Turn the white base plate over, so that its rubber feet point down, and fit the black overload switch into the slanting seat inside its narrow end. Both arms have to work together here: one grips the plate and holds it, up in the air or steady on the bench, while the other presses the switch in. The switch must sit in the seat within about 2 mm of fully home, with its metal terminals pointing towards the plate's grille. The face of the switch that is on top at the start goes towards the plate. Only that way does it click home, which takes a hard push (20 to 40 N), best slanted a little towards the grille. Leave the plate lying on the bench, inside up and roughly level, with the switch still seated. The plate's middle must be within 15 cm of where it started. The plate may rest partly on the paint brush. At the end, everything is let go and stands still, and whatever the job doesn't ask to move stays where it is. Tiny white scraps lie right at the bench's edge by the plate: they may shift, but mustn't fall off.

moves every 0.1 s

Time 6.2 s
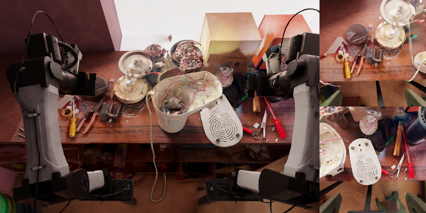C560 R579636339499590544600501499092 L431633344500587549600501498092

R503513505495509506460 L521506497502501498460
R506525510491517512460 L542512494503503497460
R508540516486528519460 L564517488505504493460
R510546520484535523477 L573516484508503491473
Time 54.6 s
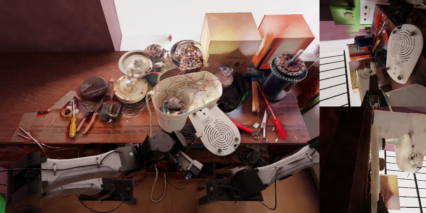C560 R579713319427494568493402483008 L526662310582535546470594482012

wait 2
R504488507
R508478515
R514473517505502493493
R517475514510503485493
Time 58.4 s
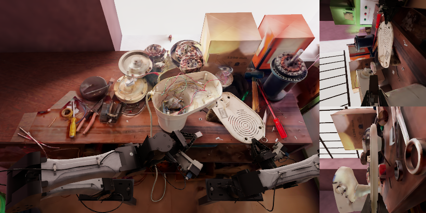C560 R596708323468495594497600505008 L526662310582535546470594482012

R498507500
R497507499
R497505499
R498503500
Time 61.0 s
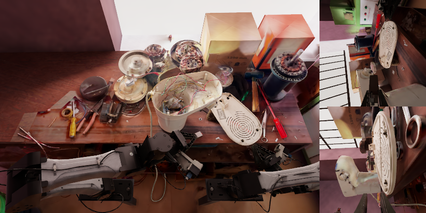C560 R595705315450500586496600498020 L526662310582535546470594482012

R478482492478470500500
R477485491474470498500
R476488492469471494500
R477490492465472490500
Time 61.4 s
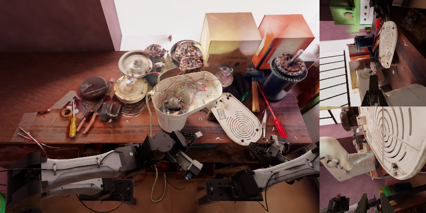C560 R588701313424523561509596475020 L526662310582535546470594482012

R479491493462476485500
R482492493460479480500
R486492493459485474500 L513510507500499500490
R490492494460490468500 L526519514501498501490
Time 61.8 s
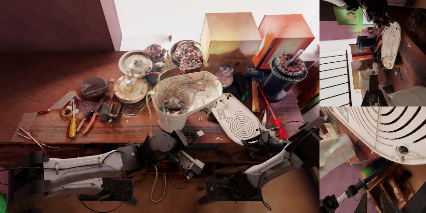C560 R581697312422559521542575449020 L528662311583532546473595483012

R495490497464497461500 L537536521501497502490
R499488501469502456500 L543538526502496501490
R502484505478510451500 L546534528504495498490
R505481510485515448500 L547532528505495496490
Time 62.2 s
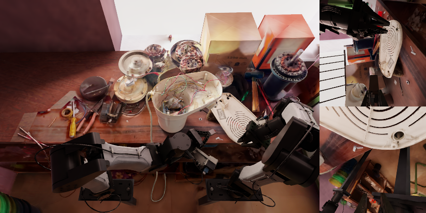C560 R576693313457590493574531440020 L543674318582529550476596485012

R505475515497523447500 L551532519506497493490
R505472520507527448500 L554533510506499492490
R504465524521532453500 L557529508505501494490
R503461527531535457500 L560524506503502496490
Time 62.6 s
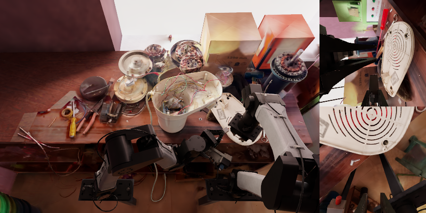C560 R572686318507600502573496432020 L560685324583518553485598490012

R509474524529530470500 L552512509502502497490
R515489519522525481500 L541506510502502498490
R516498510513518490500 L525503506
R510500501506511495500 L513506501
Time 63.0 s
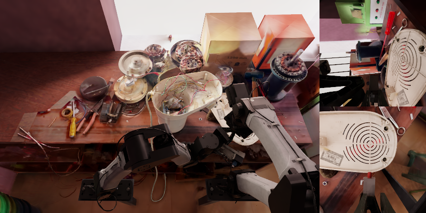C560 R574682324529594517557497418020 L571686327584514553489599492012

R506499500504506497500 L507508498
R503499501503504499500 L507508497
R502499501503502499500 L506508498
R502499500503502500500 L506508498
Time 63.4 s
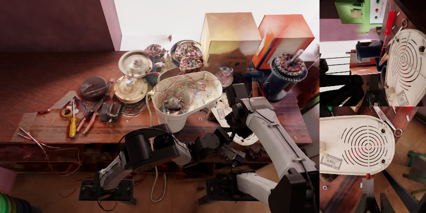C560 R575682324531593518554498416020 L572686327584514553488599492012

L505506498
L504503498
L502500499
hold
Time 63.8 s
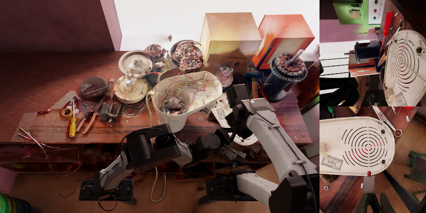C560 R575682324531593519553499416020 L573687327584515552487599492012

hold
hold
hold
R501504505499500500510
R502506508499500500510
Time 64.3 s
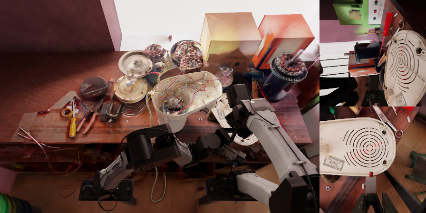C560 R575682325531593521553501415028 L573687327584515552487599492012

R503509508498500500505
R503508504497500500500
R502509501497499500500
R502510501497499500500
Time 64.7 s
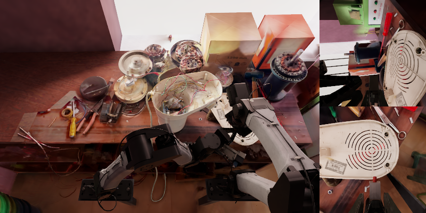C560 R576683327532592521552502415030 L573688327584515552487599492012

R503512501496498500500
R503513501496498500500
R503512500496498500500
R501509499496498500500
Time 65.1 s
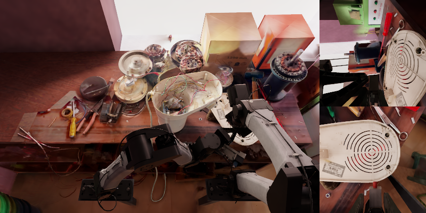C560 R577686328532592521552501415030 L573688327584515552487599492012

R500507499496498500500
R500506499497499500500
R500505499497499500500
R500505499497499500500
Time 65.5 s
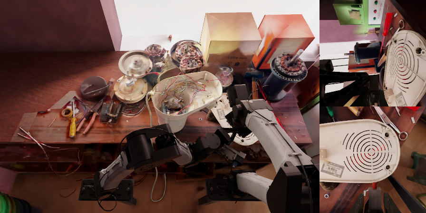C560 R577686328532593520552501415030 L573688327584515552487599492012

R500504499497499500500
R500503499
hold
hold
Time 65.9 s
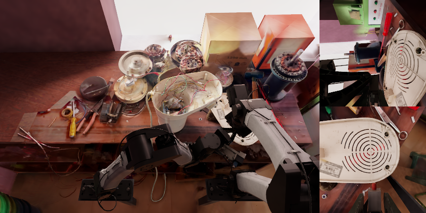C560 R577687327532593519553499415030 L573688327584515552487599492012

hold
R499500500500500501471
R499500500500500501471
R499500500500500501483
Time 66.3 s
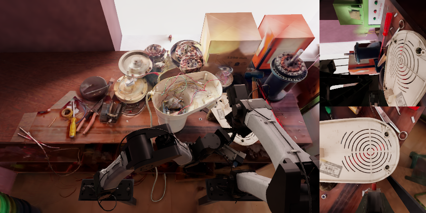C560 R577687327532593519553499415018 L573688327584515552487599492012

R499500500500500501483
R499500500500500501483
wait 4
R499500500500500500514
R499501500500500500505
R499501500
R500501500
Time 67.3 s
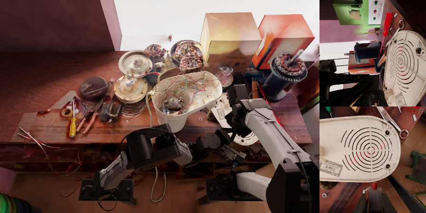C560 R576688327531593519553499415023 L573688327584515552487599492012

R500501500
hold
hold
hold
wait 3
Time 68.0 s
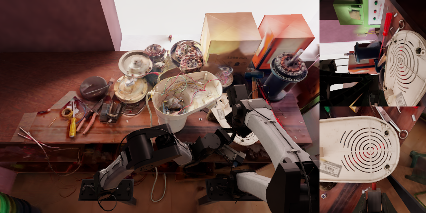C560 R577688327531593518553499415023 L573688327584515552487599492012

R500501500500500500477
R500500500500499500477
R500500500500499500483
R500500500500500500483
R500500500500499500483
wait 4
L500500500500500500514
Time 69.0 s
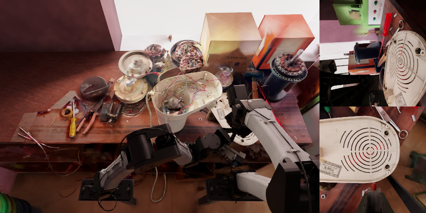C560 R577688327531593518553499415018 L573688327584515552487599492013

L500499500500500500508
L500499500500500500505
L501498500
L501498500
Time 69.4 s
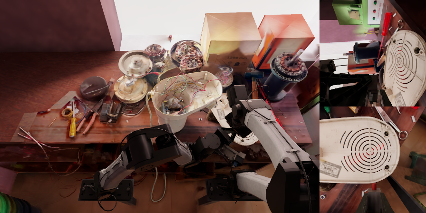C560 R577688327532593518553498415018 L573688327584516552487599492020

L500498500
L501498500
L493497495
L487495491
L483502489499499501500
L483505489499499503500
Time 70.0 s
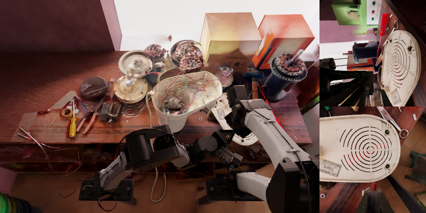C560 R576688327531593518553499415018 L569690325584517551485598491020

R500499508496491500490 L494527495497498507500
R499499515491481501490 L504545503496497511500
R498499526487469503490 L508553506496497512500
R497498534485460504490 L507556505496497511500
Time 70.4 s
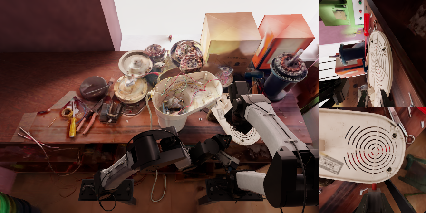C560 R577689331527595514568492427018 L570704325581528552474596488020

R497499537485454506490 L504533503497498506500
R496500538486451507490 L504513502498499502500
R496501538488449508490 L503501502
R495502540490448509490 L503501501
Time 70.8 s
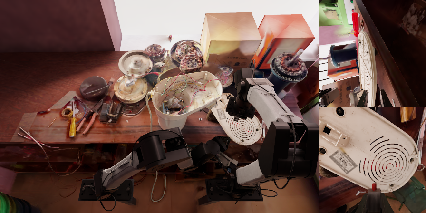C560 R578689343515598510593489466018 L570709325579532552471595487020

R495503541493447509490 L502502501
R495504541496446510490 L502502501
R494504540498446510490 L501502501
R492504540500446510490 L500503500
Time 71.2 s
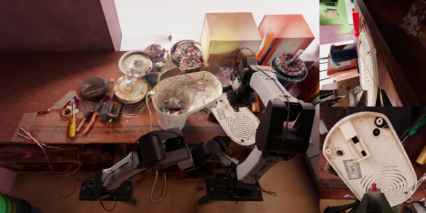C560 R579691356503600508599496516018 L571708325579532552471595486020

R490504534502454509490 L500503500
R489503527503462508490 L499503500
R491501517502475506490
R494500511501485505490
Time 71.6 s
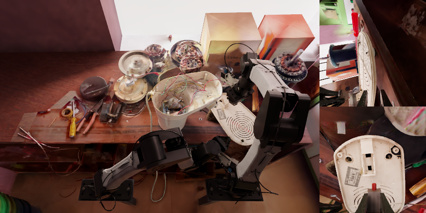C560 R578692363494599509587500550018 L571709325579532552471595486020

R496500507500493504490
R498501505500497503490
R498501505500499503490
R498501504500500503490
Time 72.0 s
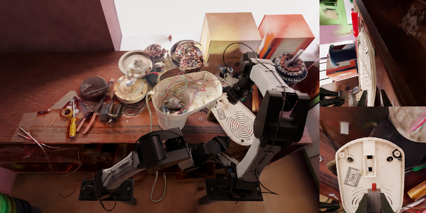C560 R577692364493599509584501554018 L571709325579532552471595486020

R498501504
R499501502
hold
hold
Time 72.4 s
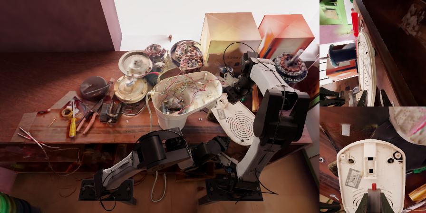C560 R577692364491599509584503553018 L571709325579532552471595486020

hold
hold
L502505501501500501507
L504510501502499501507
L510508501
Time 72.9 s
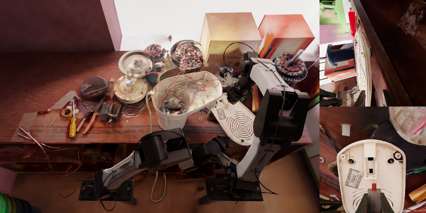C560 R577692364491599509584503553018 L571711326579532553471595486026

L515502501
L516502501
L515502501
L513502500
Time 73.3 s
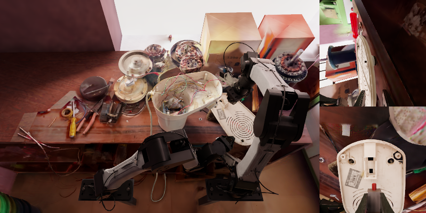C560 R577692364491599509584503553018 L576711326578531554471595487026

L508502499
L507502499
L508502499
L510502499
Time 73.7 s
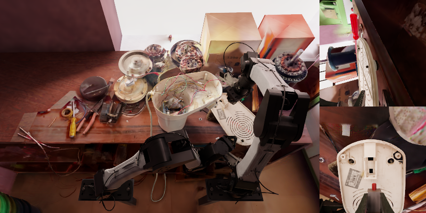C560 R577692364491599509584503553018 L578711326578531554471595487026

L511502499
L509503499
L505503499
L503503499
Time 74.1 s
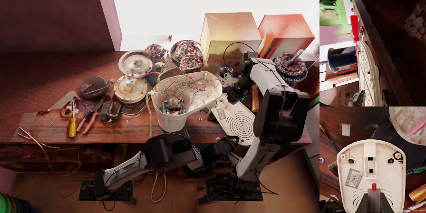C560 R577692364491599509584503553018 L581711326578531554471595487026

L502503499
L502503498
L502502498
L501502498
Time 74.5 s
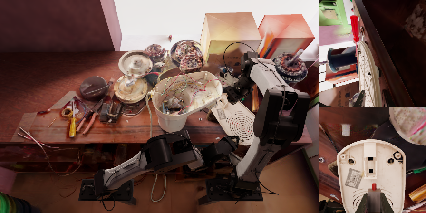C560 R577692364491599509584503553018 L581711326578531554471595487026

L500503499
L500503499
L500503499
L500502499
L499502499
L499502499
L499502499
L499502500
L499502500
L499502499
L499502499
L499502499
L499502500
L499502500
hold
L499502500
hold
L499502500
hold
L499502499497500499474
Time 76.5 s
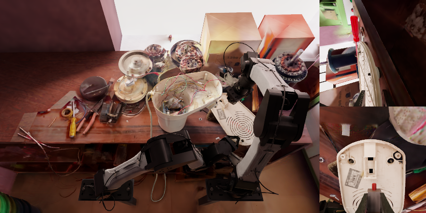C560 R577692364491599509584503553018 L581711326578531554471595487018

L499503499495500498474
L500499499494500496490
L499501499494500497491
L499501500496500498491
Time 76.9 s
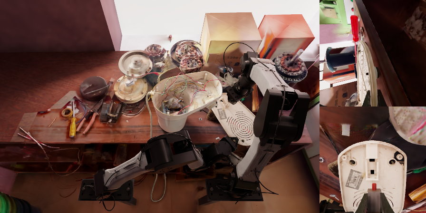C560 R577692364491599509584503553018 L581712326578532553473595484010

L499500500497500499491
L499500500497500499491
L499500500497500498491
R495501507 L499500500497500498491
R490502512501499500490 L499501500497500499491
R489501516 L499501500497500499491
